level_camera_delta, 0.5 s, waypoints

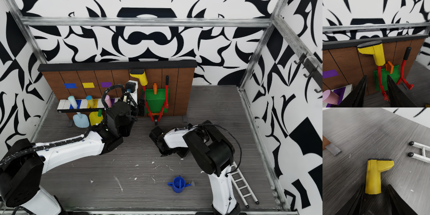R 143 855 466, 61 64 46, 64 -5 -77, 52. L -84 577 540, 20 5 98, 98 2 -20, 45. Camera 870, 1 78 63, 100 -2 0

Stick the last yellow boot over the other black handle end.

R499473507487500520507 L454524456481489493501
